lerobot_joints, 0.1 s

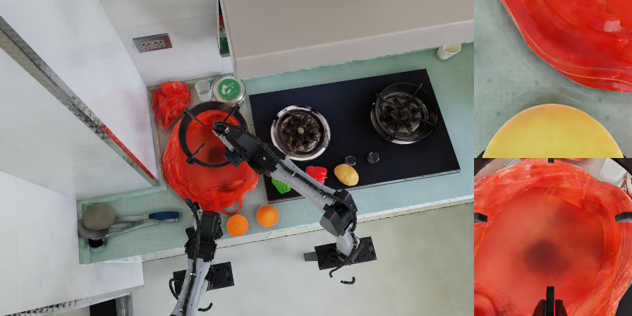R joints 41 117 110 -43 2 0, 414 93 183, 50 39 -77, 64 -76 2, 8. L joints -22 49 21 -41 -13 -29, 180 230 24, 42 8 -91, 17 -98 -1, 74. Camera 32 111 1350, 28 -3 -96, -17 -99 -2
{"right_j1.pos": 40.9, "right_j2.pos": 116.9, "right_j3.pos": 109.5, "right_j4.pos": -43.2, "right_j5.pos": 1.7, "right_j6.pos": -0.3, "right_grip.pos": 9, "left_j1.pos": -21.6, "left_j2.pos": 48.9, "left_j3.pos": 21.3, "left_j4.pos": -41.0, "left_j5.pos": -12.9, "left_j6.pos": -28.9, "left_grip.pos": 80}

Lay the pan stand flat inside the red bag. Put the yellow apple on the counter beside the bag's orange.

{"right_j1.pos": 42.1, "right_j2.pos": 119.4, "right_j3.pos": 114.7, "right_j4.pos": -46.8, "right_j5.pos": -2.3, "right_j6.pos": -2.3, "right_grip.pos": 0, "left_j1.pos": -21.8, "left_j2.pos": 49.0, "left_j3.pos": 18.6, "left_j4.pos": -36.9, "left_j5.pos": -14.0, "left_j6.pos": -29.1, "left_grip.pos": 36}
